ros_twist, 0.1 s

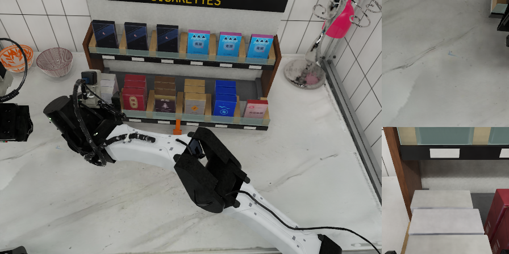R 442 179 127, 97 -9 -23, -9 -100 1, 75. L 269 327 219, 49 0 -87, -1 -100 0, 71. Camera -120 3 742, 59 -7 -80, -5 -100 5

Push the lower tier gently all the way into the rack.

right_twist: {linear: {x: -0.004, y: -0.002, z: 0.113}, angular: {x: 0.13, y: -0.11, z: 0.05}}
right_gripper: {position: 0.076}
left_twist: {linear: {x: 0.000, y: 0.000, z: 0.000}, angular: {x: 0.00, y: 0.00, z: 0.00}}
left_gripper: {position: 0.072}
